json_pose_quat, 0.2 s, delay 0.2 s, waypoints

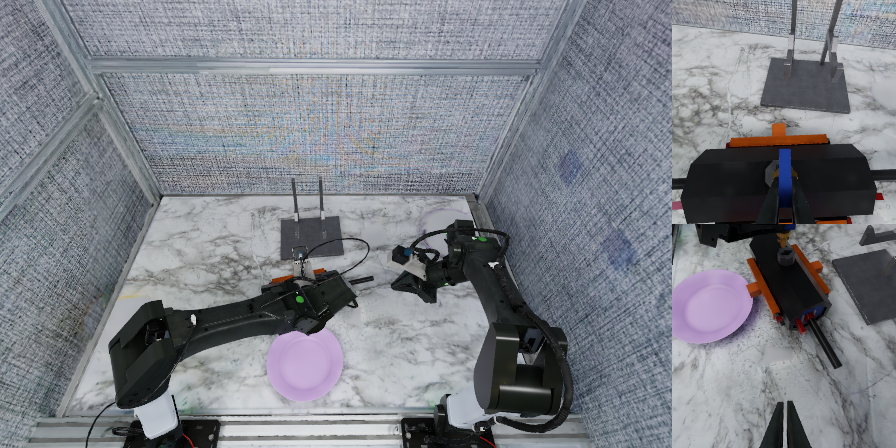R 287 -204 171, 14 74 -66, 98 -19 0, 5. L 314 22 159, 82 17 -54, 21 -98 0, 8. Camera -126 -51 887, 65 -1 -76, -1 -100 1
{"right": {"position": [0.287, -0.204, 0.171], "rotation": [0.262, -0.703, -0.580, -0.318], "gripper": 0.005}, "left": {"position": [0.314, 0.022, 0.159], "rotation": [0.049, -0.872, -0.091, -0.478], "gripper": 0.008}}

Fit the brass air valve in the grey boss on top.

{"right": {"position": [0.288, -0.204, 0.171], "rotation": [0.266, -0.701, -0.581, -0.317], "gripper": 0.004}, "left": {"position": [0.320, 0.027, 0.165], "rotation": [0.058, -0.859, -0.104, -0.499], "gripper": 0.000}}
